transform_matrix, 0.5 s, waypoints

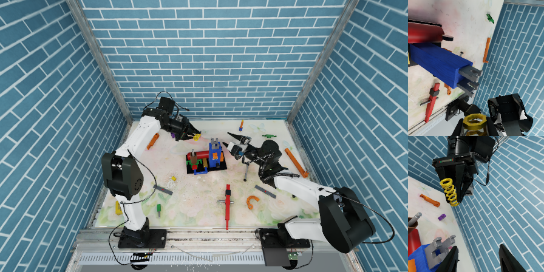R 337 -65 290, 60 80 5, 51 -43 74, 43. L 385 72 267, 8 -83 -56, 30 -51 80, 22. Camera -123 35 861, 64 0 -77, 0 -100 -1
right matrix: -0.615 0.512 0.600 0.337 0.420 -0.431 0.798 -0.065 0.668 0.743 0.049 0.290; gripper: 0.043
left matrix: 0.949 0.304 0.082 0.385 0.236 -0.513 -0.825 0.072 -0.209 0.803 -0.559 0.267; gripper: 0.022

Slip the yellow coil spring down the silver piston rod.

right matrix: -0.711 0.471 0.522 0.311 0.349 -0.407 0.844 -0.042 0.610 0.782 0.125 0.288
left matrix: 0.904 0.424 -0.047 0.378 0.140 -0.399 -0.906 0.020 -0.403 0.813 -0.420 0.280; gripper: 0.016
